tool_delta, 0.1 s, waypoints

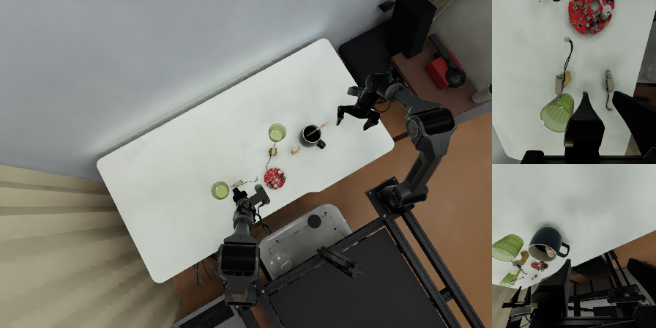R 408 1107 317, -8 93 -37, 98 1 -19, 99. L -4 1169 23, 1 98 21, 49 17 -85, 43. Camera 1258, 0 99 15, 100 0 0

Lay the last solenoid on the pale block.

R500499500500501501501 L499523512495509484501
